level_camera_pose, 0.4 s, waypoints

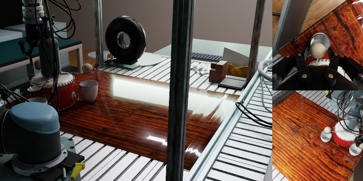R -396 363 1247, 0 100 0, 90 0 44, 56. Camera 507, 0 37 93, 100 0 0
R401591562500600500590500544056

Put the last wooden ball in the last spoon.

R408578562500600499595500533064
